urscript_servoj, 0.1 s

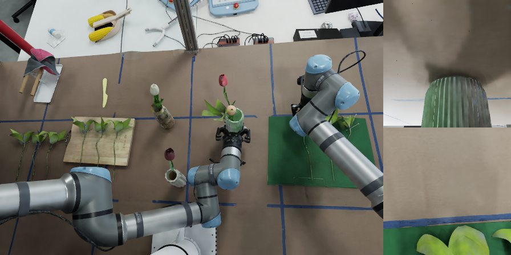R joints 60 -66 77 -96 130 28, 561 -527 50, -27 -12 -96, -2 -99 12, 57. L joints -13 -170 -25 -139 -41 112, 539 -216 65, 86 -9 -50, 10 100 -1, 72. Camera 166 -193 1093, 33 15 -93, 3 -99 -15
servoj([1.0403, -1.1550, 1.3403, -1.6669, 2.2663, 0.4864]) # right
rq_move(88) # right
servoj([-0.2341, -2.9667, -0.4440, -2.4282, -0.7231, 1.9549]) # left
rq_move(45) # left

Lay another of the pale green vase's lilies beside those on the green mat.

servoj([1.0232, -1.1496, 1.2973, -1.6167, 2.2633, 0.5093]) # right
rq_move(206) # right
rq_move(164) # left
